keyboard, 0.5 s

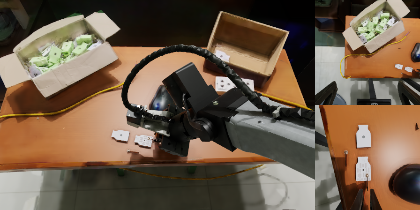R 12 512 176, -47 88 11, 21 -1 98, 12. L -279 250 210, -1 89 45, 100 -1 5, 93. Camera 553, 2 89 46, 100 -2 0

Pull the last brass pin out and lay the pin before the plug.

R> w1 x1
